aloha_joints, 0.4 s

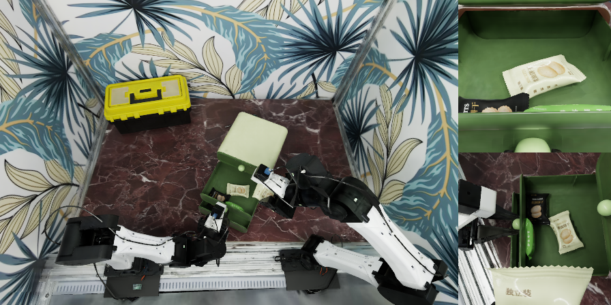R joints 46 54 76 -74 -11 -14, 134 -128 297, 27 57 -77, 89 -45 -2, 37. L joints -89 83 28 19 -57 -31, 145 -4 112, 83 -43 -35, -46 -89 0, 23. Camera -111 -10 962, 50 -2 -86, -3 -100 1
[-1.549, 1.454, 0.484, 0.335, -0.991, -0.540, 0.26, 0.796, 0.941, 1.334, -1.293, -0.192, -0.237, 0.41]

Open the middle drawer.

[-1.607, 1.401, 0.464, 0.234, -1.041, -0.613, 0.19, 0.796, 0.938, 1.327, -1.254, -0.183, -0.246, 0.37]
